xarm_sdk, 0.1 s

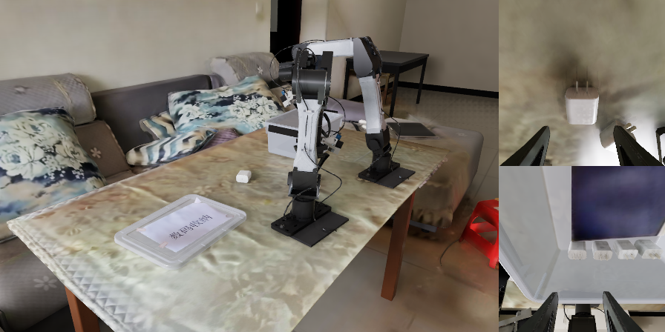R 295 -188 163, -17 -2 -99, 13 -99 0, 51. L 131 21 60, 0 2 -100, -91 42 1, 71. Camera -533 988 553, 64 -66 -39, -71 -70 0
right.set_servo_cartesian([295.4, -187.9, 163.4, -179.8, 9.9, 7.5])
right.set_gripper_position(468)
left.set_servo_cartesian([130.9, 20.8, 60.1, 179.4, 1.0, -114.7])
left.set_gripper_position(653)

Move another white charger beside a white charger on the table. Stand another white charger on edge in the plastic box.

right.set_servo_cartesian([295.5, -187.9, 163.4, -179.8, 9.9, 7.6])
right.set_gripper_position(461)
left.set_servo_cartesian([130.8, 19.9, 56.5, 179.6, 1.1, -114.8])
left.set_gripper_position(664)
